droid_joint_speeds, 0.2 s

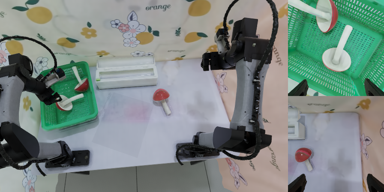R joints -13 78 99 -83 -7 -12, 282 -355 311, 48 1 -87, 1 -100 -1, 93. L joints 15 79 72 -71 12 65, 271 346 176, 25 -15 -96, -76 -64 -10, 88. Camera -129 -44 868, 46 -3 -89, -7 -100 0

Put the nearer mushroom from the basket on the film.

[0.00, 0.00, 0.00, 0.00, 0.00, 0.00, 0.00, -0.04, 0.08, -0.11, 0.11, -0.01, 0.37, 0.12]
